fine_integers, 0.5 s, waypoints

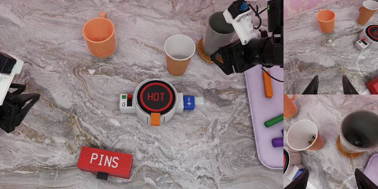R 408 -193 132, 51 42 -75, 51 -85 -12, 78. L 272 268 173, 67 -41 -62, -54 -84 -2, 40. Camera -5 1 723, 45 2 -89, 1 -100 -2
40766,-19348,13180,-26058,-6617,-9235,7792,27190,26794,17321,25328,-7570,12292,3959

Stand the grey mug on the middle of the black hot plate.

46103,-20065,14936,-29320,-1303,-8626,8918,26235,28922,16708,26310,-6002,12125,4014
